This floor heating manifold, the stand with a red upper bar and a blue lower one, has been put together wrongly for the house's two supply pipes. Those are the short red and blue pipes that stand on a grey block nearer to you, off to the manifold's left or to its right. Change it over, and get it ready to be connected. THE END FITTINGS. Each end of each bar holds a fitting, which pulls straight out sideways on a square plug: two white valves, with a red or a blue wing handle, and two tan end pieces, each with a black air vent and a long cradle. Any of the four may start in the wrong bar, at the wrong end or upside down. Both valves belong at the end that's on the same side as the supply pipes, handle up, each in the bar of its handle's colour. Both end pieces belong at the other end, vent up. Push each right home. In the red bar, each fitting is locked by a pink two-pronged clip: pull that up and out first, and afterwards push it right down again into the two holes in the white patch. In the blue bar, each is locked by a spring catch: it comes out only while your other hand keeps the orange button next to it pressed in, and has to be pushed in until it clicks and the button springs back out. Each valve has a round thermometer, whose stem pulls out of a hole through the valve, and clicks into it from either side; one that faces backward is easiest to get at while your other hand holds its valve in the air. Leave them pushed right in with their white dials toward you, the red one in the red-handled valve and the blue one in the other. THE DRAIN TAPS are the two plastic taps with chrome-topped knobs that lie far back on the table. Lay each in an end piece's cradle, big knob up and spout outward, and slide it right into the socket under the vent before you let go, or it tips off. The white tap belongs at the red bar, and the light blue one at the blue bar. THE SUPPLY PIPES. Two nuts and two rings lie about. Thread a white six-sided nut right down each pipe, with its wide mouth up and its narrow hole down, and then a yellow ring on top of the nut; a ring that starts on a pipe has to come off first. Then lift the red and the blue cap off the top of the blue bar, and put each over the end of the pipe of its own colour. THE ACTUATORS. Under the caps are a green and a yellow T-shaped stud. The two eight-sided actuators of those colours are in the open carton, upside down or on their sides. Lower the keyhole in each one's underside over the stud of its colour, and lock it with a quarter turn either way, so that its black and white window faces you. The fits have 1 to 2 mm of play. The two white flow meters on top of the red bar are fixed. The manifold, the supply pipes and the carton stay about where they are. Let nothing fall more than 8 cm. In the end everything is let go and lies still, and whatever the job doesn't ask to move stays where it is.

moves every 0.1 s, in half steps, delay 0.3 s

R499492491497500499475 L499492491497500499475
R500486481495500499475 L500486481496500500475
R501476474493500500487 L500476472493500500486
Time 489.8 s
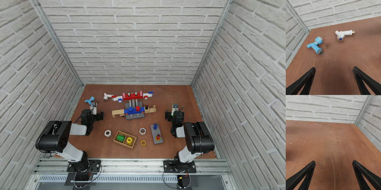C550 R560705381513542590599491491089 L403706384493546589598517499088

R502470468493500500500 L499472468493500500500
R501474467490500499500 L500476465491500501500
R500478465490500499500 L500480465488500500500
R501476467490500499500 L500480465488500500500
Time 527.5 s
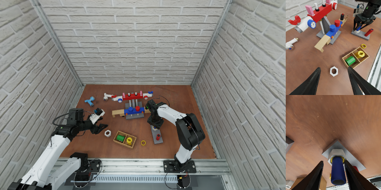C550 R521711348499600497582499442049 L436683342551575542564499423063

R493418519513502506500 L459572483444498590500
R493440519513502506500 L467564480447498583500
R495458515510502505500 L470558478451498577500
R496468512509502504500 L485544483462498553500
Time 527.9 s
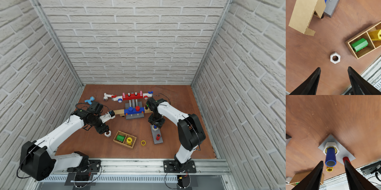C550 R522702347501600494582496443049 L434698342512599511559502419063

R496470512510502505500 L501532490471498534500
R493472516510502505500 L498512489483498518500
R494472518511502507500 L493500488488498512500
R493474516510502505500 L485494483492498510500
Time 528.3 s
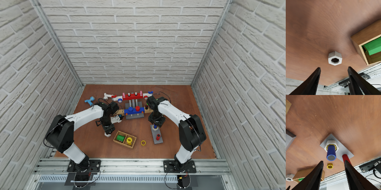C550 R522700347502600494582495443049 L436709341485598490556501417063

R495482510508502505500 L485494483492498510500
R496492505 L485494483492498510500
L485494483492498510500
L487494487494498509500
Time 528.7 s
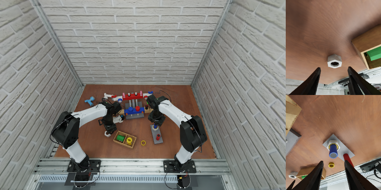C550 R521696349499600498582500442049 L437709342484598489556500417063

L489496490495498508500
L492500495
L496500498
hold
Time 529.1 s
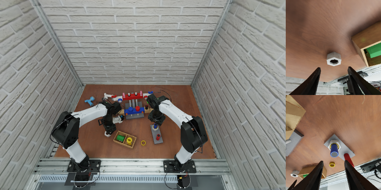C550 R521696349499600499582500442049 L435708340481597486557500418063

hold
hold
hold
L498516501
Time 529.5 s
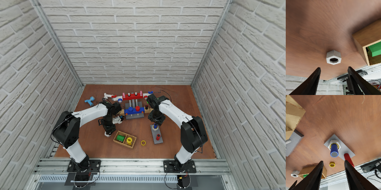C550 R521696349499600499581500442049 L435708340479597485558500418063

L496530500500502500500
L494544501502502499500
L493552500
L493550500
L495546503
L493530500
L491518494500502500500
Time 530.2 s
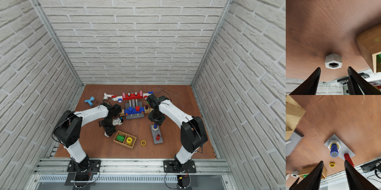C550 R521696349499600499581500442049 L434714339478596484557500418063

L492510495
L493508497
L493508497
L493508497
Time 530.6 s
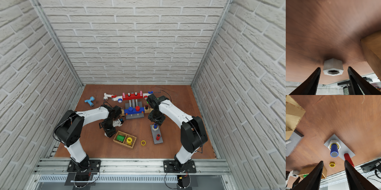C550 R521696349499600499581500442049 L433717339478596485557500418063

L493508497
L493508497
L495506499
L497502502
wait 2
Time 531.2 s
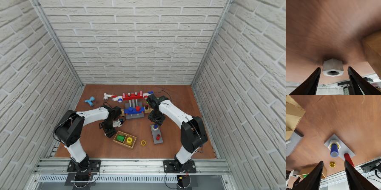C550 R521696349499600499581500442049 L433718338478596484557500418063

hold
hold
hold
R490488492510502513517 L500498500500500500460
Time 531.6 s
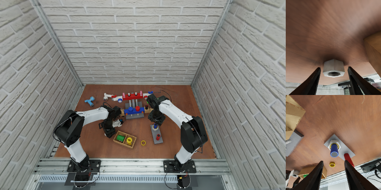C550 R521696349499600499581500442049 L433718338478596485557500418063

R479474485519506528517 L500498500500500500460
R465448477533512548509 L500498500500500500460
R450420479547516565500 L502498499500500500460
R443410479551516572500 L502498499500500500460
